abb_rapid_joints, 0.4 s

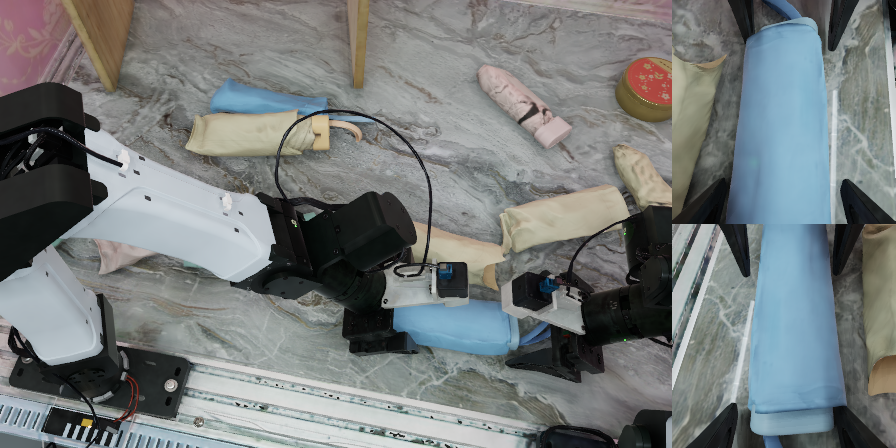R joints 6 77 23 -36 -44 -88, 138 -172 21, -8 70 -71, 100 8 -3, 68. L joints -63 94 39 2 13 17, 133 -44 30, 6 -63 -77, -100 -10 0, 77. Camera -120 4 706, 47 9 -88, 19 -98 1
T_ROB_R: MoveAbsJ [6.3,77.2,23.1,-36.1,-44.4,-88.5], vmax, fine, tool0;
T_ROB_R: g_MoveTo 68.2;
T_ROB_L: MoveAbsJ [-63.1,93.9,39.5,1.5,13.4,17.1], vmax, fine, tool0;
T_ROB_L: g_MoveTo 77.4;

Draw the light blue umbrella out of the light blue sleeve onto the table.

T_ROB_R: MoveAbsJ [5.9,77.7,22.6,-34.0,-44.7,-89.1], vmax, fine, tool0;
T_ROB_R: g_MoveTo 67.7;
T_ROB_L: MoveAbsJ [-63.0,95.5,39.6,2.3,13.1,17.1], vmax, fine, tool0;
T_ROB_L: g_MoveTo 77.8;
